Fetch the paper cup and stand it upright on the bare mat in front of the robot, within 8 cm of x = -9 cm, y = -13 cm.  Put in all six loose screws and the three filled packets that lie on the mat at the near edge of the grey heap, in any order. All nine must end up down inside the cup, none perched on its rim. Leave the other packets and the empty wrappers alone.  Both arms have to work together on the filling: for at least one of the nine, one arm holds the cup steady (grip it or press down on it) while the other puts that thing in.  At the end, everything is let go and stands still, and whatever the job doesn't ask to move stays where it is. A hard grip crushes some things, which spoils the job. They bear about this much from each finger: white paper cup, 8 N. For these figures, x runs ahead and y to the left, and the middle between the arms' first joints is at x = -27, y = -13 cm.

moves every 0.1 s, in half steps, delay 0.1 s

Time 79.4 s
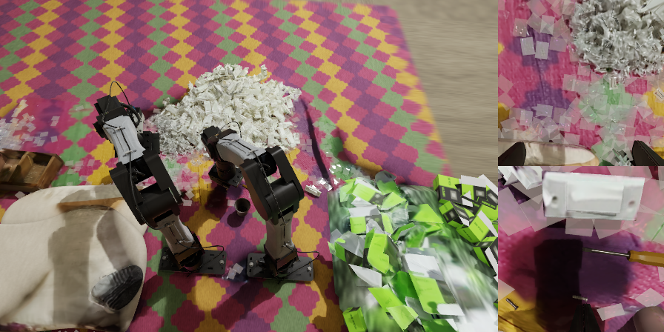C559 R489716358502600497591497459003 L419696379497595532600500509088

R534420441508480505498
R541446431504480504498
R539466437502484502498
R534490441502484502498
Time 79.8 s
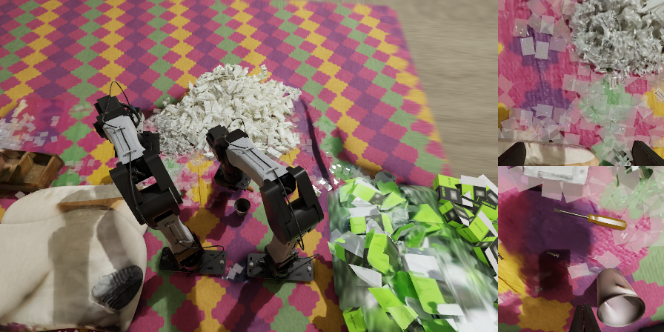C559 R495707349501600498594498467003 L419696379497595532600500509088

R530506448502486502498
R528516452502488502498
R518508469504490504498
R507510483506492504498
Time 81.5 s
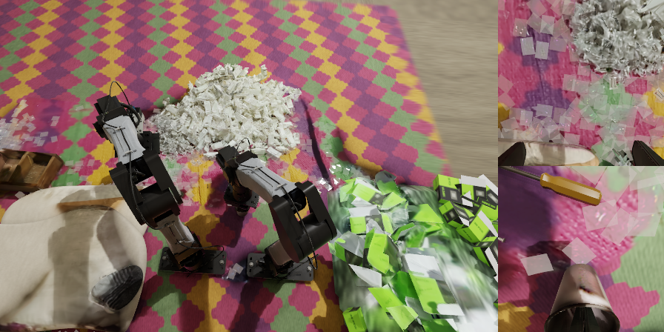C559 R500717340502600497596497473003 L419696379497595532600500509088

R498498496
R498496498
R496494500
R496494500
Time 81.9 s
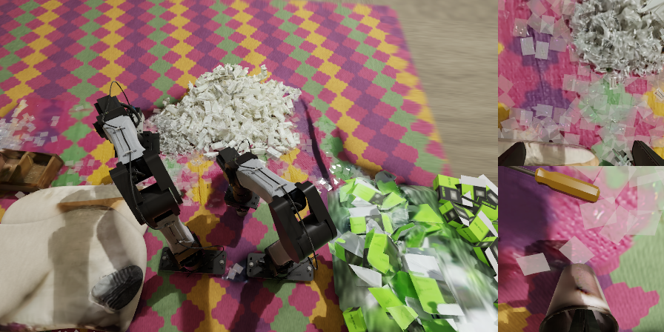C559 R501717340502600497596497473003 L419696379497595532600500509088

R496496500
hold
hold
hold
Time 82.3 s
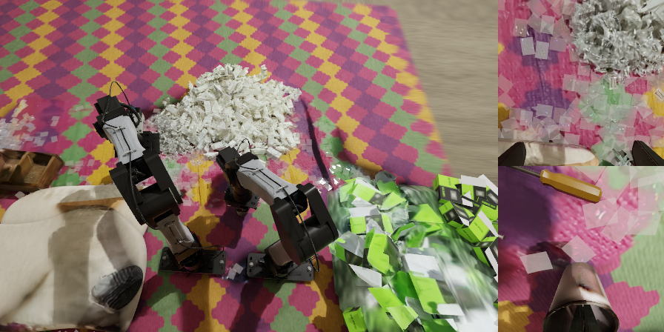C559 R500717340502600498596498474003 L419696379497595532600500509088

R498498502500500500514
R498500504500500500508
R493472511513500509500
R489446517525500516500
R468436530521496514500
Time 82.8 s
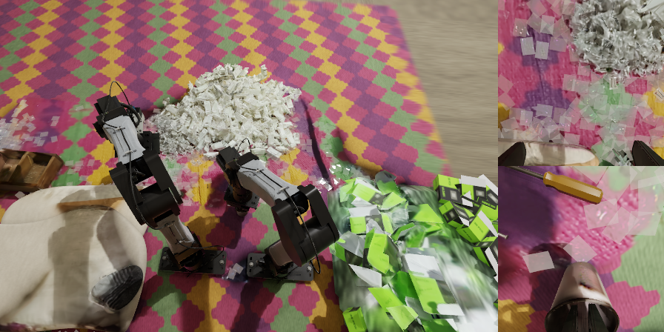C559 R500713341498600504596503474011 L419696379497595532600500509088

R453444540509490507500
R441454547498488500500
R434476553496488498500
R430494553496488496500
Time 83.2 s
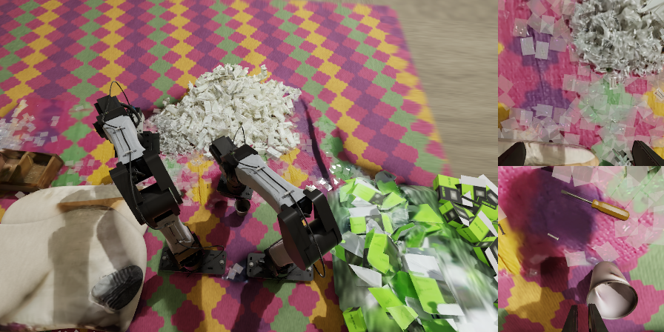C559 R491705348494599508598507479011 L419696379497595532600500509088

R428506554494488496500
R447506540496492496500
R449514542498492498500
R443522546498492498500
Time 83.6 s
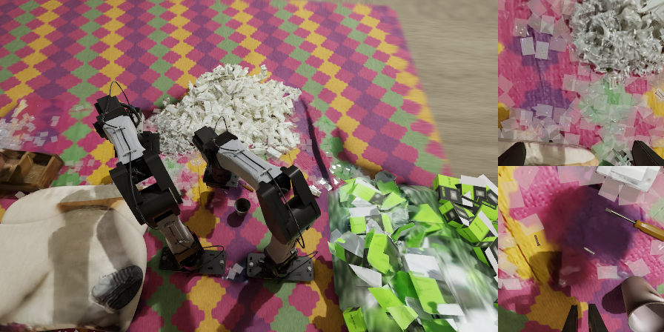C559 R482707354496600505599505485011 L419696379497595532600500509088

R438530551496490496500
R447526542496492498500
R460530533498494500500
R468532528500494500500
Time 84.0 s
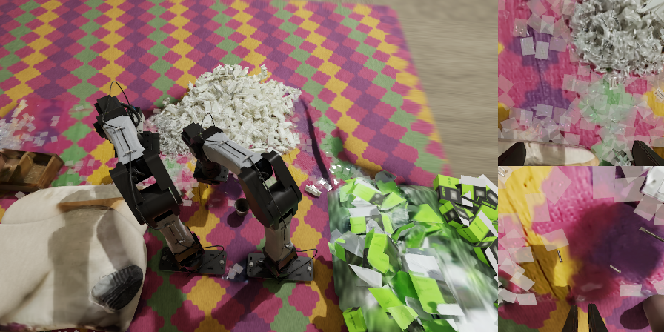C559 R475711359497600503599503489011 L419696379497595532600500509088

R472534524
R475532520
R477526518
R479522518498498500500
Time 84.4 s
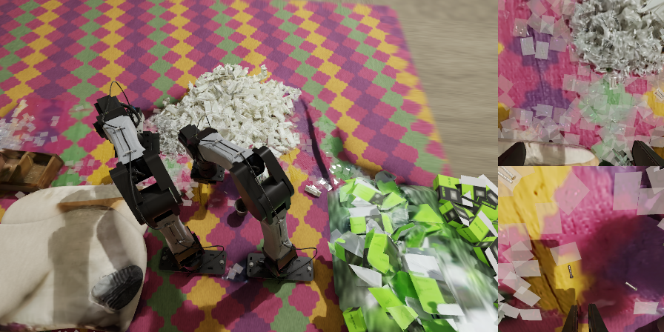C559 R472717362497600503600503491011 L419696379497595532600500509088

R481520517
R481520517
R481518517498498500500
R481520515
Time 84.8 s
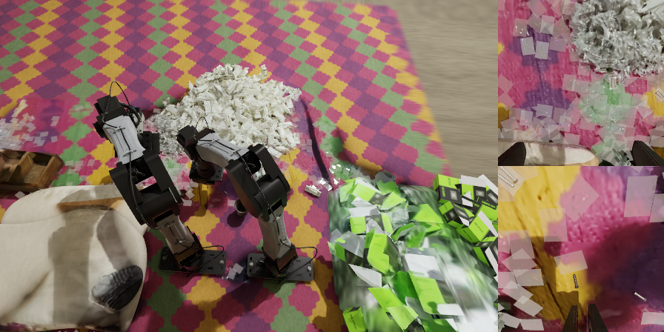C559 R470719363498600503600502492011 L419696379497595532600500509088

R483516513
R487510511
R489506511
R489506511
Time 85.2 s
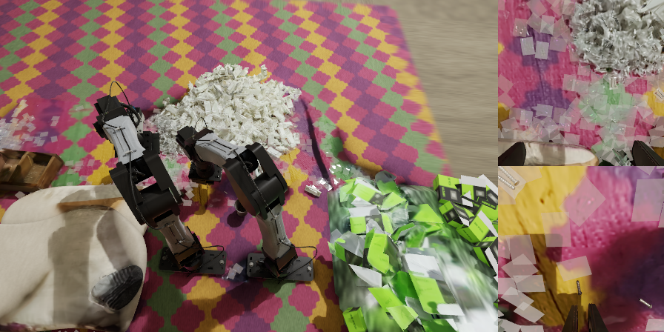C559 R470720363498600502600502492011 L419696379497595532600500509088

R489506511
R489506509
R492506507
R496504502
hold
